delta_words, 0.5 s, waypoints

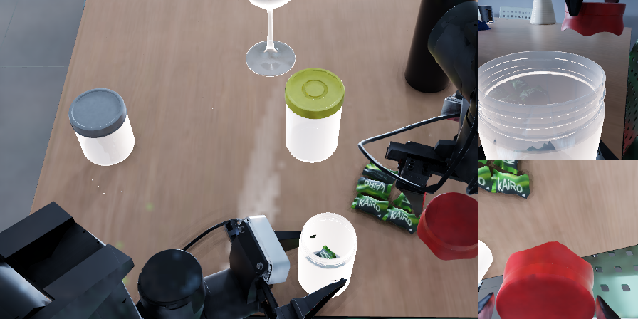R 196 577 335, -3 100 -6, 94 1 -33, 70. L 60 662 332, 92 3 39, 39 2 -92, 63. Camera 705, -4 81 59, 100 5 0

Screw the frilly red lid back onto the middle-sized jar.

R left 117 up 18 near 2 cw 1 tipleft 1 close 41 L left 1 down 3 tipnear 1 tipleft 1 close 40
